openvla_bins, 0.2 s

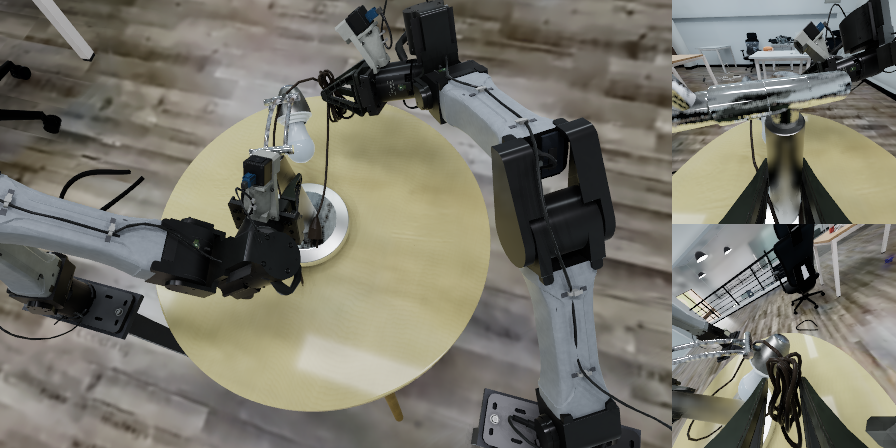R -6 -219 774, -90 0 44, 36 -59 72, 34. L -72 -67 709, 31 -77 55, 95 23 -21, 31. Camera 774, -13 -41 -90

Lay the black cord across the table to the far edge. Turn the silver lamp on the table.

133 116 120 148 136 120 17 132 129 124 130 133 138 46
